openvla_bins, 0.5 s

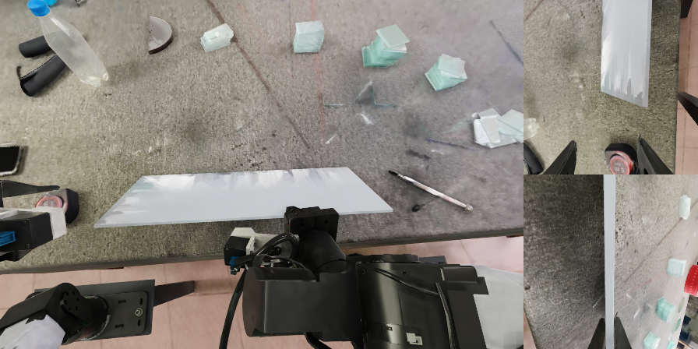R 51 65 405, -19 -37 91, -2 -92 -38, 6. L -289 46 340, 35 -11 93, 6 99 9, 48. Camera 541, 3 -36 -93

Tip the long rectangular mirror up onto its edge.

128 103 123 91 131 126 0 128 128 128 128 129 126 133
